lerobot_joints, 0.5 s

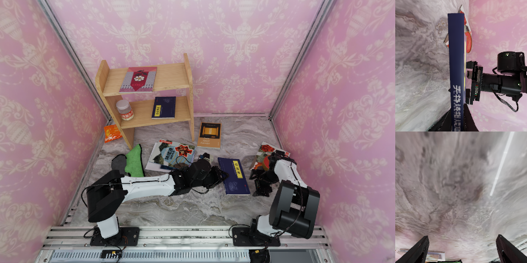R joints -21 83 48 -60 -19 68, 208 -327 56, 4 33 -94, -100 1 -4, 77. L joints -64 104 67 11 5 -80, 216 -181 160, 31 -84 -45, 4 -46 89, 11. Camera -123 -57 885, 64 0 -77, 0 -100 0
{"right_j1.pos": -20.7, "right_j2.pos": 82.6, "right_j3.pos": 47.7, "right_j4.pos": -59.7, "right_j5.pos": -19.4, "right_j6.pos": 68.4, "right_grip.pos": 85, "left_j1.pos": -64.1, "left_j2.pos": 104.3, "left_j3.pos": 66.6, "left_j4.pos": 11.0, "left_j5.pos": 5.0, "left_j6.pos": -80.3, "left_grip.pos": 12}

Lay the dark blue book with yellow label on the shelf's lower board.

{"right_j1.pos": -4.8, "right_j2.pos": 96.3, "right_j3.pos": 67.2, "right_j4.pos": -45.1, "right_j5.pos": -6.6, "right_j6.pos": 57.5, "right_grip.pos": 77, "left_j1.pos": -57.2, "left_j2.pos": 80.1, "left_j3.pos": 50.6, "left_j4.pos": 15.4, "left_j5.pos": -28.7, "left_j6.pos": -93.3, "left_grip.pos": 0}
